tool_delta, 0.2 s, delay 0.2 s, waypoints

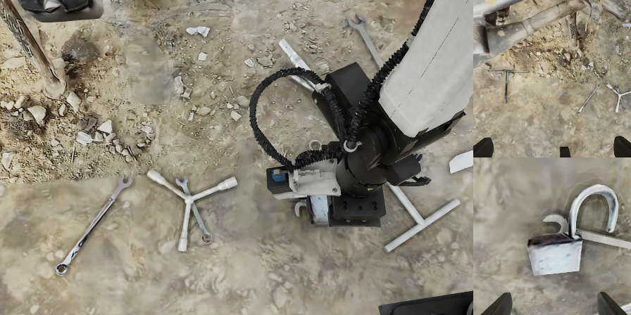R 167 634 235, -4 100 5, -2 -5 100, 68. L -364 189 220, -6 88 47, 99 0 13, 94. Camera 698, 3 90 43, 100 -3 0

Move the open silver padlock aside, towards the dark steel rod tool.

R505506505498500494499
